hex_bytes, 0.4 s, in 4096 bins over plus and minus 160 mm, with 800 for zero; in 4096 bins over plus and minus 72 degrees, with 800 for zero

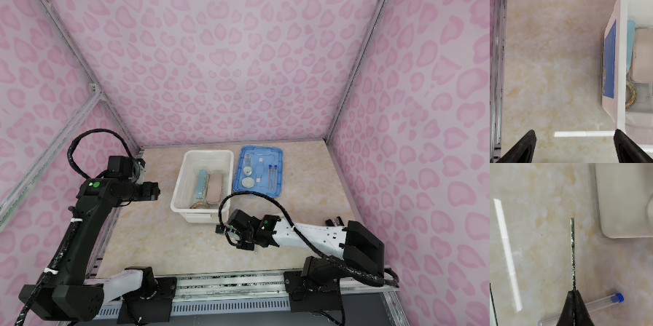R -49 802 288, -40 88 26, 12 -23 96, 3. L -386 652 400, -2 88 48, 100 0 4, 79. Camera 896, -2 77 63, 100 3 0

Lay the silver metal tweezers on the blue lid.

566CCF79E74D77CB30FFF8008008008008008002E2
